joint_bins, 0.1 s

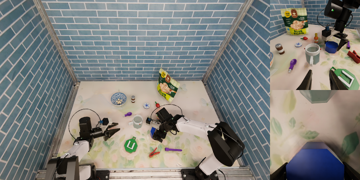R joints 37 94 50 -29 -9 -25, 248 -87 31, 14 31 -94, 89 -45 -1, 90. L joints 5 68 16 19 71 30, 240 163 139, 35 -92 -18, -93 -36 2, 33. Camera -112 71 916, 63 -2 -77, -2 -100 1

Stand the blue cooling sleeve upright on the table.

128 128 128 128 128 128 255 128 128 128 128 128 128 94
